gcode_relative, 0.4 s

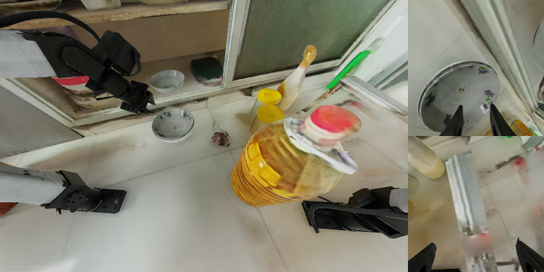R 271 -573 324, 48 -4 -88, -3 -100 3, 92. L 313 244 160, 44 -10 -89, 85 -28 45, 29. Camera -20 6 459, 56 6 -82, 6 -100 -3

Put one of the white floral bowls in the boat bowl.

T2 G91 G1 X-33.8 Y4.3 Z-10.0 A0.7 B3.4 C-8.3 S34.9
